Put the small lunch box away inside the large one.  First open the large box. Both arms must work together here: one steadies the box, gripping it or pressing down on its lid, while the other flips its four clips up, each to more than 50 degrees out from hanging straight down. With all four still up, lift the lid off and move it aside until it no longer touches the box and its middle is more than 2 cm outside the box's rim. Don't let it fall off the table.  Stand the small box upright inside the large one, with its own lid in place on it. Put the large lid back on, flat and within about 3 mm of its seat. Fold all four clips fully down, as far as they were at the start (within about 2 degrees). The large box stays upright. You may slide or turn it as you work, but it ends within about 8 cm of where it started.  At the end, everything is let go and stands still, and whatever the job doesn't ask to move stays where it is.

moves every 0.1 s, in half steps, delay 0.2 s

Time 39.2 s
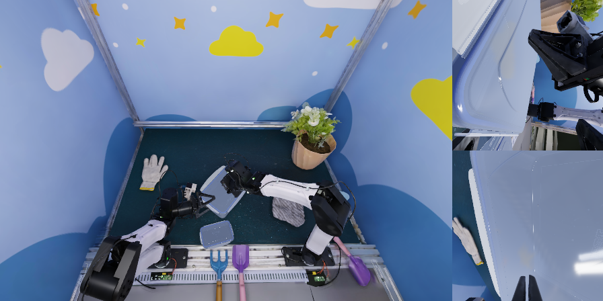C551 R503698357452579539561562450000 L491696333592523532523403506091

R576622445463500455500 L498458487513510491500
R576622445463500455500 L497450485514510493500
R576624445463500455500 L500444486516512492500
R578624444463500455500 L499442484518512491500
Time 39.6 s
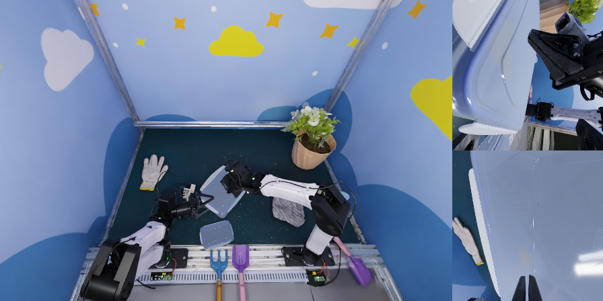C551 R503698357452579539561562450000 L489695332592523533522403509091

R576624445463500455500 L499442484519512489500
R576622445464500457500 L498444487519510489500
R576622445464500457500 L497446488518508491500
R576622445464500457500 L495460489509504499500
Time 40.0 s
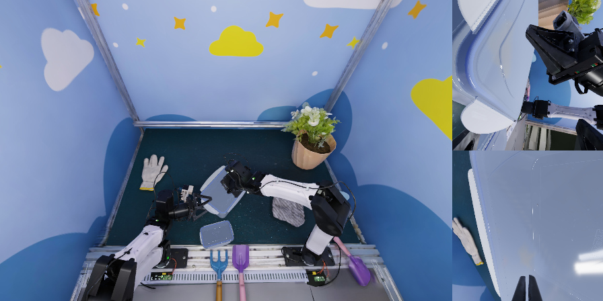C551 R503699357452579539561561450000 L488693330592522532520402509091

R575622443464500457500 L493474490501502504500
R568614450467500462500 L488494482489500512500
R558606457471500467500 L484514472481498515500
R532568476483500482500 L479516461473496525500
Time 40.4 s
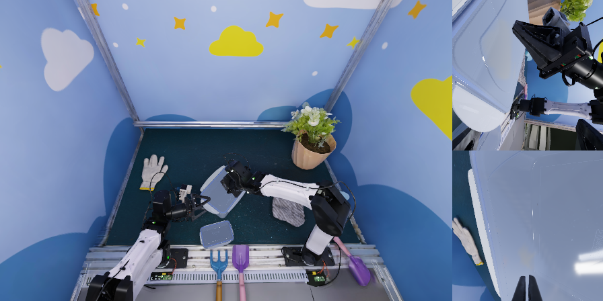C551 R503699357452579539561561450000 L486689328592522533521402507091

R507530496496500498500 L476520453465496530500
R508506497 L480486473471496532500
R511484495495500496500 L485464488477496530500
R507452478489492495500 L490450507486496529500
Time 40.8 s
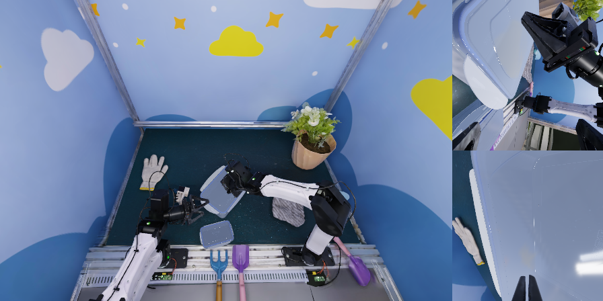C551 R503699357452578540560563451000 L484687324588535531531406517091

R506420465483486497500 L495448518490496528500
R512412485479466509500 L508460533496496527500
R524426508475448517500 L519468547502496525500
R549450537479440523500 L534490554499496524500
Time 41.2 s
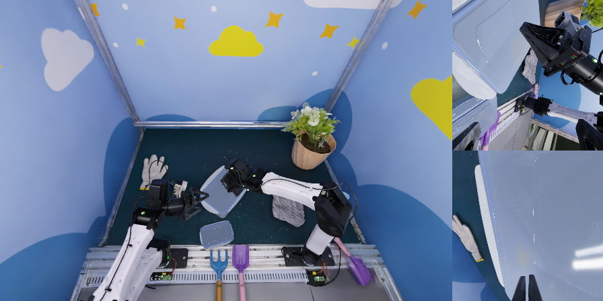C551 R502690355450580533563560451000 L484677327583546531541411521091

R559462552484438527500 L541504562497494524500
R553474554494434535500 L546512563497494524500
R545480554503434544500 L546514563497494524500
R549488563515440552500 L546516558496494527500
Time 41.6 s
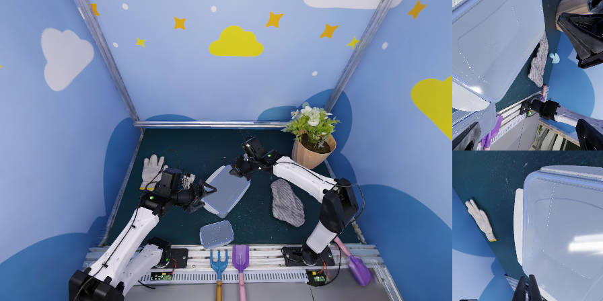C551 R513681368435574517564566460000 L491678333577558525554419524091

R553490573526446557500 L544514555496494527500
R549496566528456553500 L544516552497496528500
R543500561531466547500 L544520552497498528500
R529498541527474537500 L539518544498500526500
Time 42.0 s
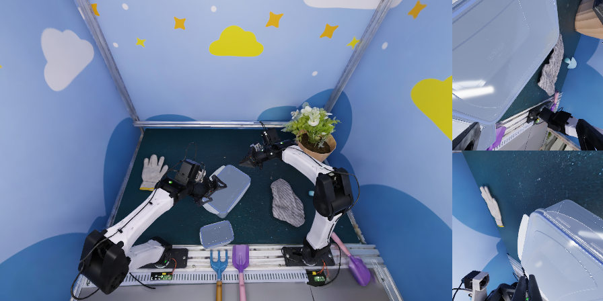C551 R525683381419558507555580475000 L500683340569570521565429526091

R522496529522480529500 L533514536498500523500
R509494513513486520500 L524508525500500514500
R503496505505490511500 L519504518501500512500
R501496502503494508500 L509500511502500506500
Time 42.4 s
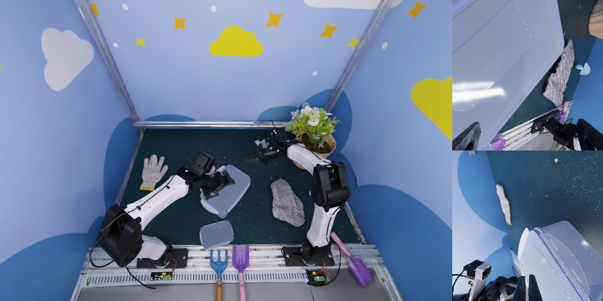C551 R530685386413548506547587487000 L507685346561577518573436526091

R501496502500494507500 L507494507501500502500
R501496502500494507500 L502494503
R501496502500496507500 L502494503
R501496502498496508500 L502494503
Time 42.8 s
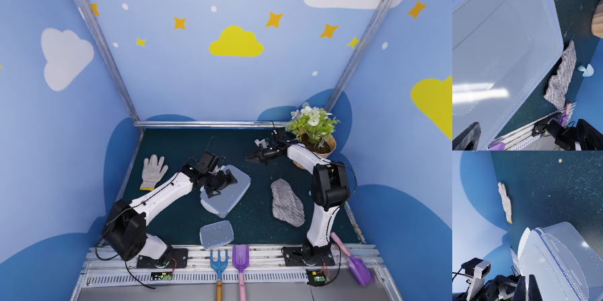C551 R530684386412548506547588489000 L508686347560578518574437525091

R501496502498496508500 L502494503
R501496502498496508500 L502494503
R502496503498496508500 L502494503
R502496503498496508500 L502496503
R501496502498496508500
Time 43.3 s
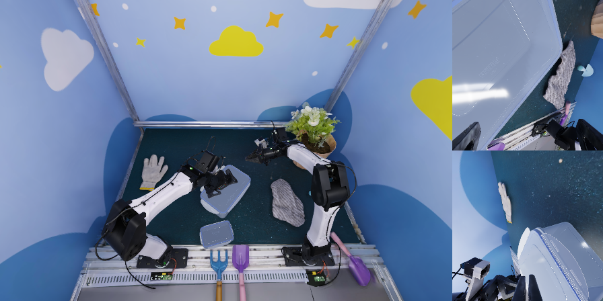C551 R530684386412548506547588489000 L508685347561577519573437525091

R501496502498496508500
R502496503498496508500 L497504499
R501496502498496508500 L498504501
R501496502498496508500 L500504500
R501496502498496508500
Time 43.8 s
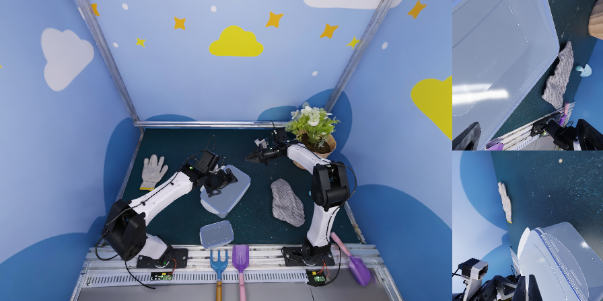C551 R530684386412548506547588489000 L508684347561577519573437525091

R502496503498496508500
R501496502498496508500
R501498504499496506500
R501500504499496506500
R501500504499496506500
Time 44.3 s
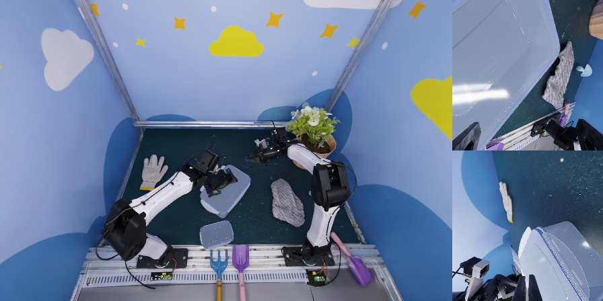C551 R530684386412547506546588489000 L508685348560578519573437525091

R501500502499496506500
R501500502499496506500
R501500502499498506540 L504518509503500498460
R502500503498498504540 L509538518508500494460
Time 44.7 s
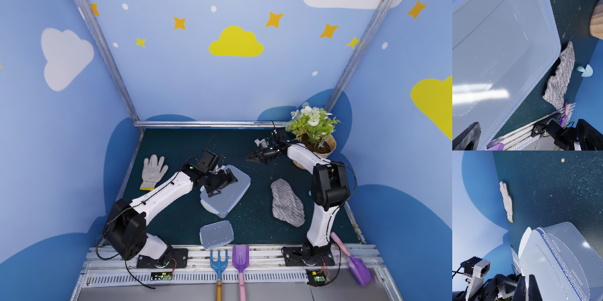C551 R530684386412547506546588490000 L508685348560578519574437525091

R498496508503496508540 L508558516507498496460
R494494513506494513540 L502574511503498498460
R488514515514492522540 L499566506502498499460
R484536513520490530526 L499554503502500499478
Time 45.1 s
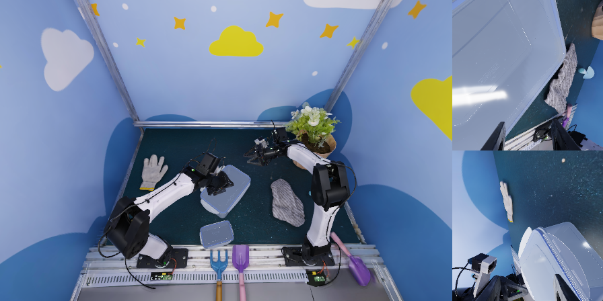C551 R530684386411546506545589491065 L509692349560578519573437525022

R486570497513492530510 L492548496498498504500
R488588486506496527500 L485546488494498506500
R487570480502500521500 L476548478489498512500
R483544478502502513500 L467554469484498516500
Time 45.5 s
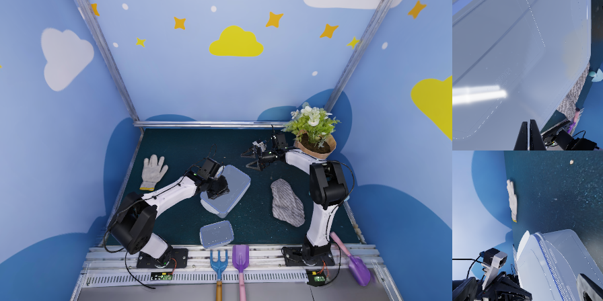C551 R528691386407537506537593497090 L509698349559578519574438525000

R476514475504502509500 L453572454475496524500
R468502466502498506500 L440588442468496531500
R469480468505494511500 L429602429462494537500
R476452478512492518500 L419616417457494543500
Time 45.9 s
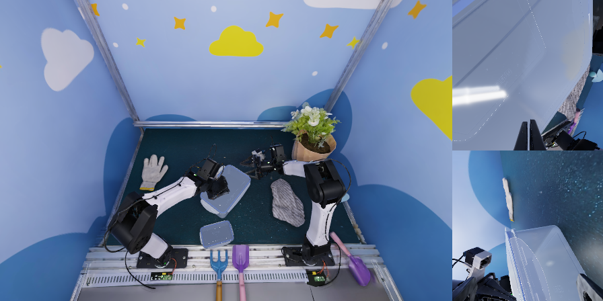C551 R526702380406533506533594493090 L509699349560578519574437525000

R493420493525492534500 L426606424459496539500
R502398496534488544500 L433598432463496534500
R511398491536486551500 L433598432463496534500
R515400483536484551500 L434598429463496534500
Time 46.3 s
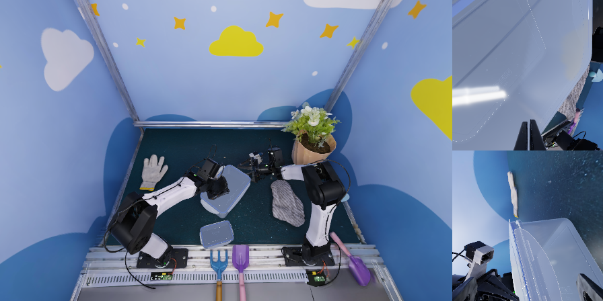C551 R524698378403524507524597498090 L509699349560578519574437525000

R515430490523490538500 L434600429462496537500
R513442498517492529500 L433602432462496537500
R514442510515494519500 L431600433462496537500
R517442518515498512500 L431600433462494537500
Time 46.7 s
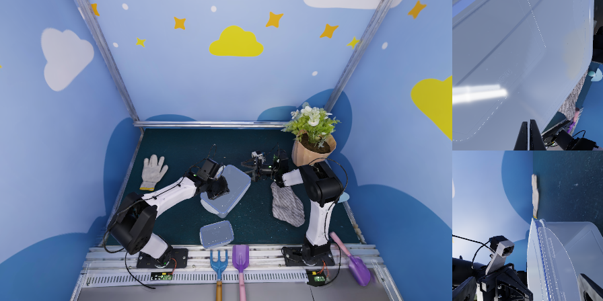C551 R526694378401508509508600498091 L509699348560577519573437525000

R517438518517496508500 L431602433462494537500
R518434519519496507500 L431602433462494537500
R516434516517494503500 L431602433462494537500
R512434511513492501500 L431602433462494537500
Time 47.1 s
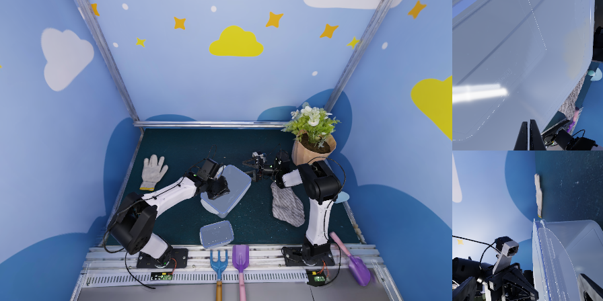C551 R527694378401507509506600493091 L509698348561577519573436525000

R507432503511490498500 L431602433462494537500
R502432496509486496500 L431600433462494537500
R500440493508484494500 L431600433462494537500
R502452492504484492500 L432598434462494537500
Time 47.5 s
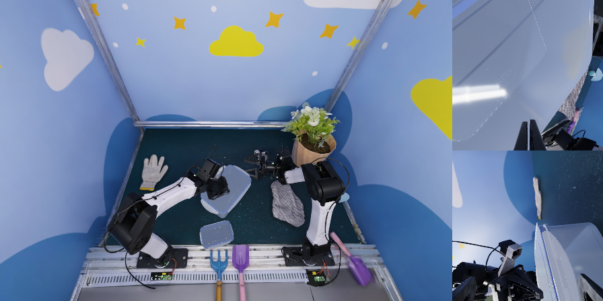C551 R529691381401509509508599490091 L509699348560577519573437525000

R507486496492490488500 L432598434464494536500
R514516500481496482500 L432598434464494536500
R522518504477502472500 L432598434464494536500
R528514510477506462500 L432598434464494536500
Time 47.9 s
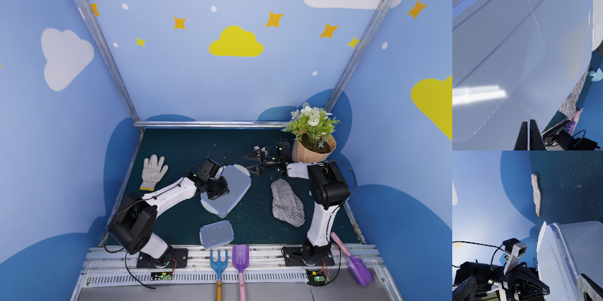C551 R529688382401516504515598488091 L509699348560578519573437525000

R543502478486512454500 L432600434462494537500
R556494439494516451500 L432600434462494537500
R561486411500524452500 L432598434464494536500
R558474411505528456500 L432598434464494536500
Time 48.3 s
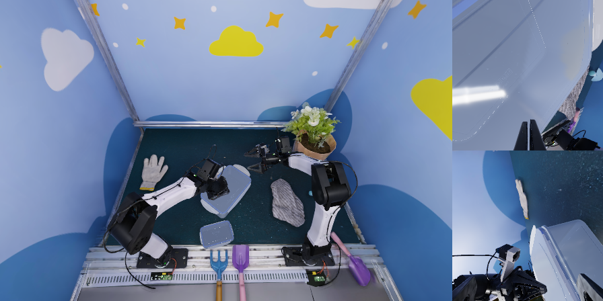C551 R533688382406534507532593481091 L509699348560578519573437525000

R542476429512538463500 L432600434462494537500
R526482445515544468500 L432598434462494537500
R501496444511552476500 L432598434464494536500
R483496449512558482500 L432598434464494536500
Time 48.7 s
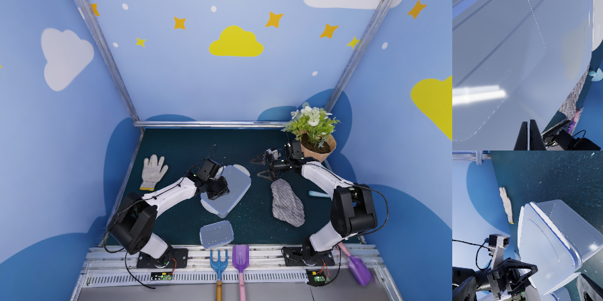C551 R540681367417550524547586481091 L509699348560578519573437525000

R470498443510560493500 L432600434462494537500
R466496441510562501500 L432598434462494537500
R467496447507554507500 L432598434464494536500
R470494455503546512500 L432598434464494536500
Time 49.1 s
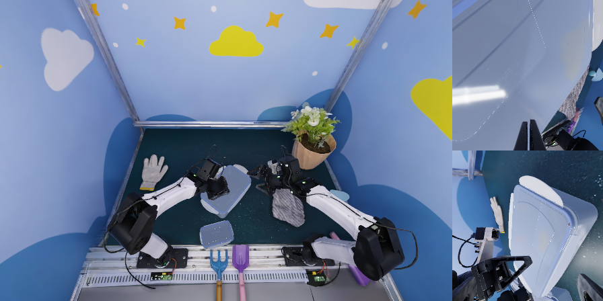C551 R533683351427556541550583476091 L509699348560578519573437525000

R478494471501536512500 L432598434464494536500
R483498478499526510500 L432598434464494536500
R492498491497516507500 L432598434462494537500
R498502497498508504500 L432598434462494537500
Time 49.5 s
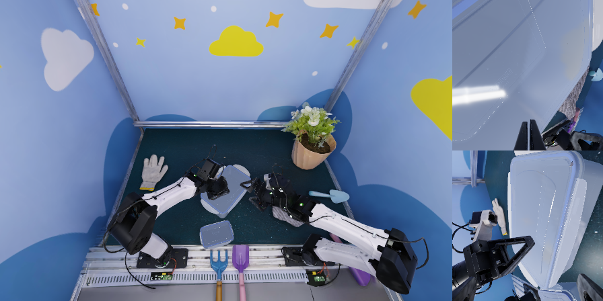C551 R526683340431554548545584470091 L509699348560578519573437525000

R502498503499506503500 L432598434464494536500
L432598434464494536500
L432598434462494537500
L432600434462494537500
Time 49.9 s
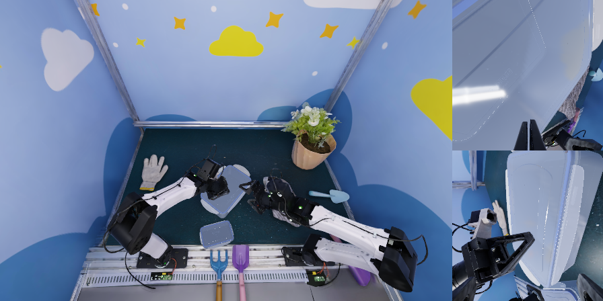C551 R526684339432554549543584468091 L509699348560578519573437525000

L432598434464494536500
L432598434464494536500
L432598434462494537500
L432598434462494537500
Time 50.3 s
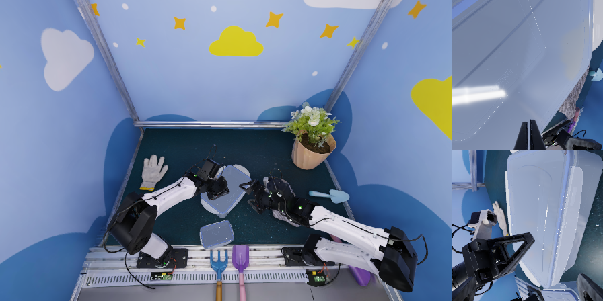C551 R526684339432554550543584467091 L509699348560578519573437525000

L432598434464494536500
L432598434464494536500
L432598434462494537500
L432598434464494536500
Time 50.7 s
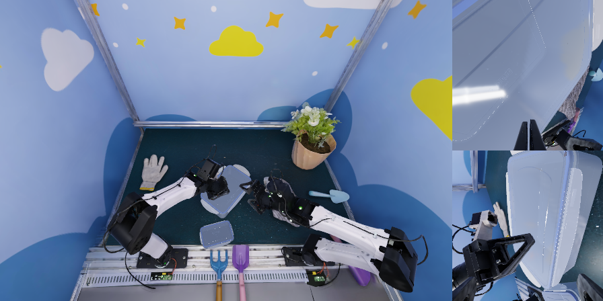C551 R526684339432553551542585468091 L509699348560578519573437525000

L432598434464494536500
R483496514515502519500 L432598434462494537500
R467492527531504539500 L432598434462494537500
R467526527530504538500 L432598434464494536500
R468544524524502532500 L432598434464494536500
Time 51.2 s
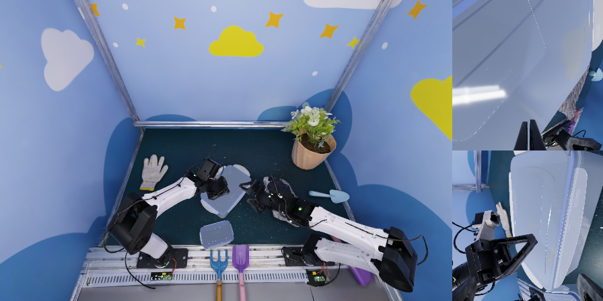C551 R525685340430549552539587470091 L509699348560578519573437525000

R466536528517500522500 L432598434464494536500
R462524533510500515500 L432598434464494536500
R457502536508500512500 L432600434462494537500
R457496533504500507500 L432600434462494537500
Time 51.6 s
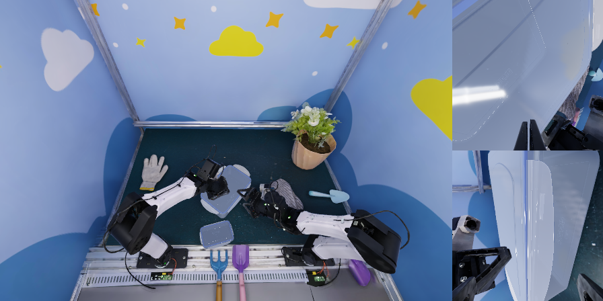C551 R522700342428542555533591474091 L509699348560578519573437525000

R459472529508500512500 L432598434464494536500
R464458526510498515500 L432598434464494536500
R478424514523498531500 L432598434464494536500
R487394509534498544500 L432600434462494537500
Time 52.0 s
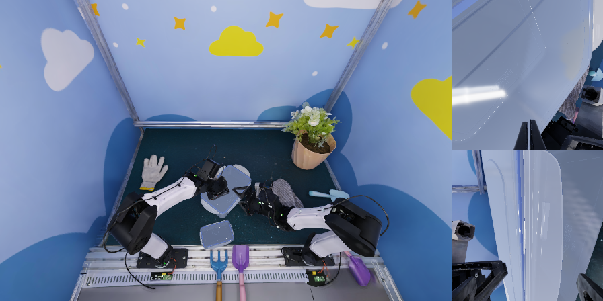C551 R518701345427540556531592475091 L509699348560578519573437525000

R495382503544498555500 L432598434464494536500
R498368501549498563500 L432598434462496537500
R497396502542498552500 L432598434462496537500
R496410505533500543500 L434598433462496537500
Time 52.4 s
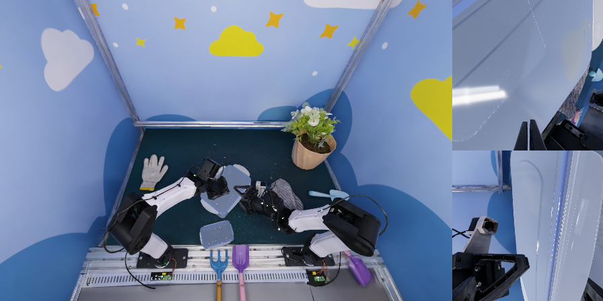C551 R518696345423526559520597484091 L509699348560578519573437525000

R499424503524500529500 L434598433464496536500
R503438501516500521500 L434598433462496537500
R502442499513498516500 L434598433462496537500
R503444498511498512500 L433598432462496537500
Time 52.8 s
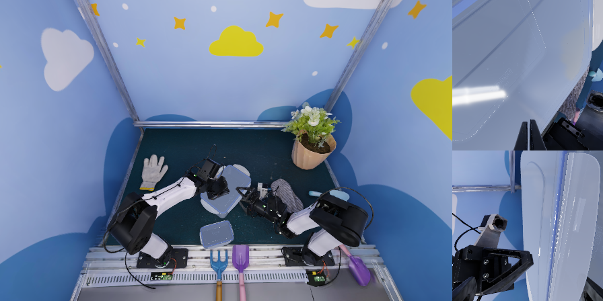C551 R520695344422517560513599489091 L509699348560578519573437525000

R500448500507498507500 L434598433462496537500
R499450503504498502500 L434598433462496537500
R499452503502500499500 L432598434462496537500
R498454504499500498500 L432598434464496536500
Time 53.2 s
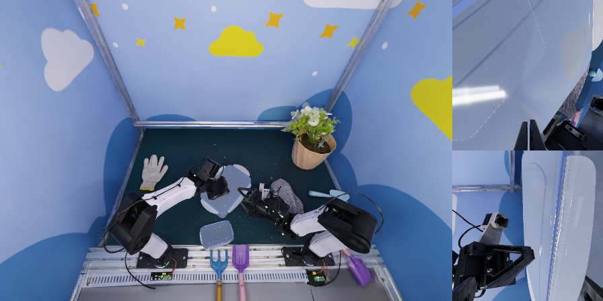C551 R521694342422519560514598488091 L509699348560578519573437525000

R496460505497500495500 L434598433462496537500
R498466504496498493500 L434598433462496537500
R507490496490498485500 L431600433462496537500
R517516489484498479500 L432598434462496537500
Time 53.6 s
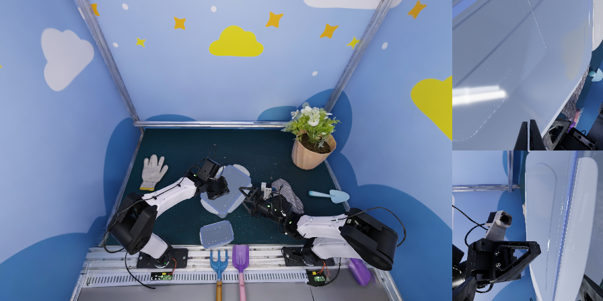C551 R523690341423522559517598486091 L509699348560578519573437525000

R525514483480498473500 L440590439466496532500
R528508481476500468500 L447584446470496527500
R516514492485500477500 L465556461479498516500
R506532501493500486500 L481530479490500507500
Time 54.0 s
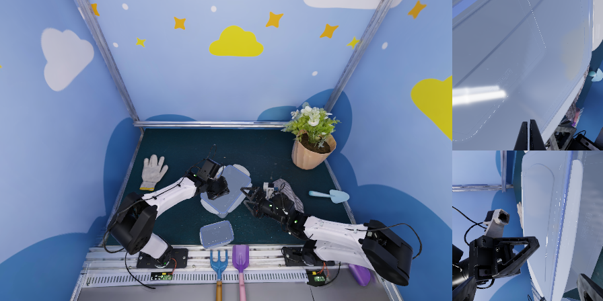C551 R525688339424530558523595481091 L509699348560578519573437525000

R499570506490500485500 L484510479491500504500
R497578507490500485500 L486492478491502501500
R487548516496500491500 L482466476490502507500
R476518525 L479438476491502508500
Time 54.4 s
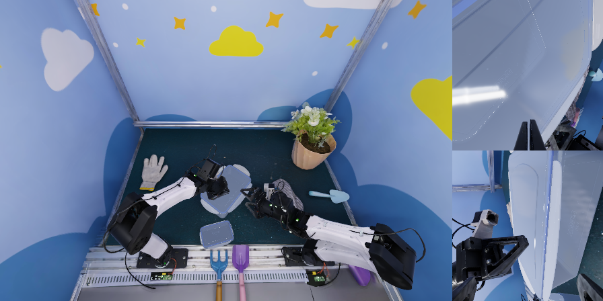C551 R526695338427541555532591474091 L509699348560578519574437525000

R475504524 L471428464503514512500
R478496522504500502500 L457436447516528516500
R485488517504498502500 L440468420521544524500
R491490511 L430488405524556529500
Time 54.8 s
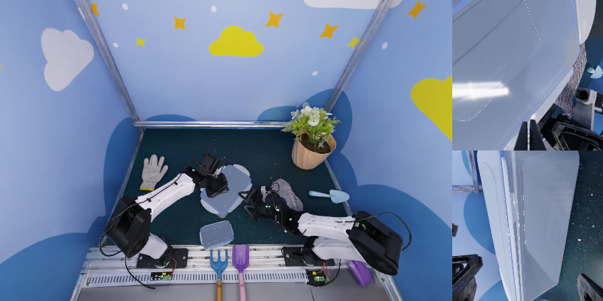C551 R525701340429545554535589471091 L506689345557580517577440522000

R492490510 L429498401525564531500
R493492507 L425506398527568533500
R493494507 L426508400527570533500
R493494507 L429506403528572532500
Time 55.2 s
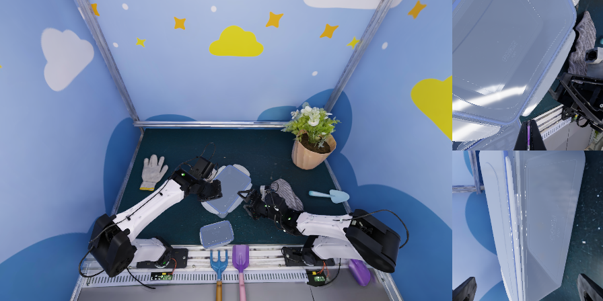C551 R524701340429544555534590472091 L498684333552584514585449493000

R493496507 L432508408528572532500
R493496507 L432514413530572531500
R493496507 L437526419529570529500
R494496506 L439534426529570529500
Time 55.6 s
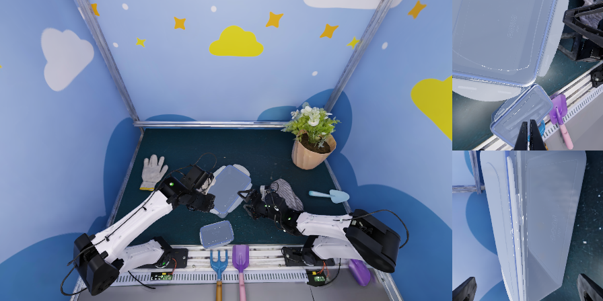C551 R524701340429544555534590472091 L491682321546588511583461461000

R494496506 L444546434530570528500
R494494506 L449556441530570528500
R494494506 L453564447529568526500
R494494506 L459566453529566522500
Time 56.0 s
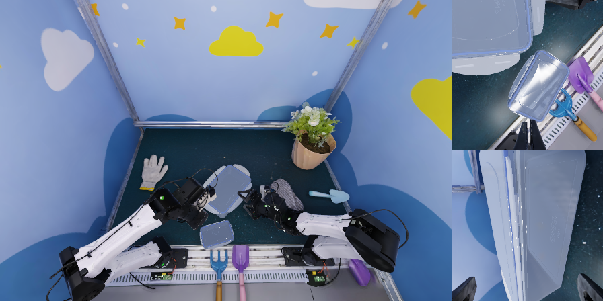C551 R524701340429544554534590472091 L483686309539592510565481426000

R494494506 L465560458524558518500
R494494506 L468554463520550516500
R494494506 L478540474515538512500
R494494506 L483534478511528509500
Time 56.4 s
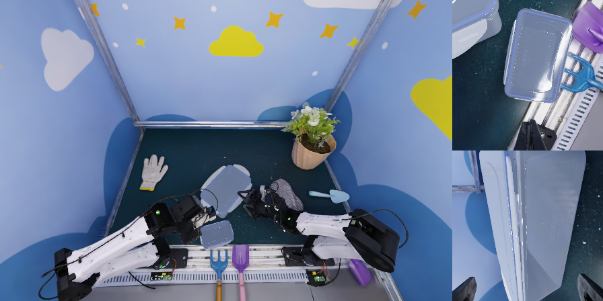C551 R524701340429544554534590472091 L478694301535593510539495408000

R496494505 L489524488504516507500
R498496504 L494516492501510502500
L495512496
L495512496
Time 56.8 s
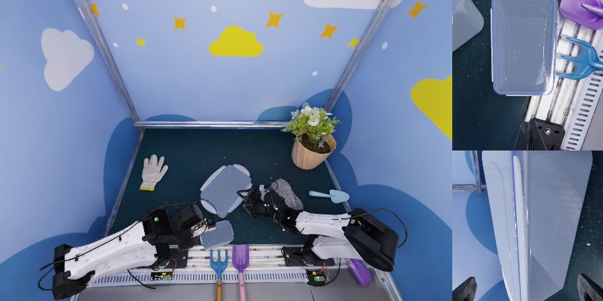C551 R523700341428544554534590473091 L477696298533594510529500404000

L496512498
L494512499
L494512499
L494512499
L495512496
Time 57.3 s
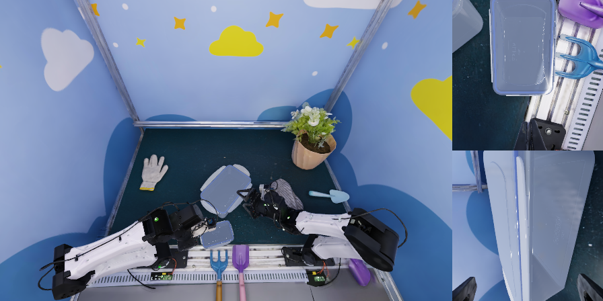C551 R523700341428543554534590473091 L477696298533594510527500404000

L495512496
L496508498
L499506498
L499506498
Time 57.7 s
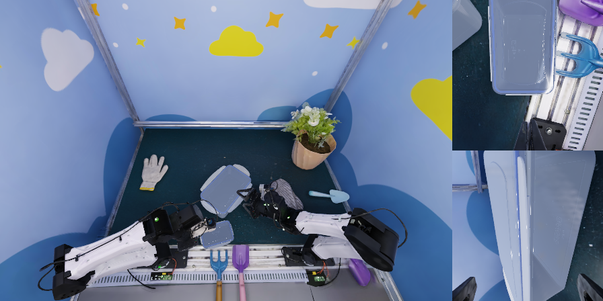C551 R523700341428543554534590473091 L477697298533594509527500404000

L497506499
L499506498
L499506498
L498506497
L499506498
L499506498
L498506497
L498506497
L498506497
L499506498
L499506498
L499506498
L499504498
L499504498
R502502499499502498460 L499504498500500500540
R502502499499502498460 L499504498500500500540
R500500500499502498460 L499504498500500500540
R499498498500500500460 L500504500500500500540
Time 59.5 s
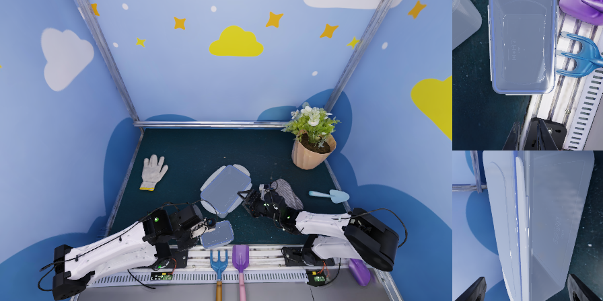C551 R523700341428544554535590473052 L476697298533594509527500404039

R500496500500500500460 L500504500500498500540
R500498500500500500477 L500504500500498500524
R502504496498500497495 L500504500500498500508
R508516490496500493500
